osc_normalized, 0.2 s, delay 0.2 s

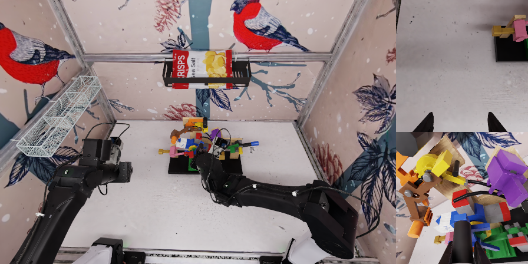R 345 10 214, 93 25 -26, 4 -78 -62, 21. L 250 293 216, 60 0 -80, 0 -100 0, 57. Camera -120 -6 802, 70 4 -72, 3 -100 -2

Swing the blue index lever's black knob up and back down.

[-0.001, -0.047, -0.073, 0.121, -0.007, 0.006, 0.57, 0.000, 0.000, 0.000, 0.000, 0.000, 0.000, -0.24]
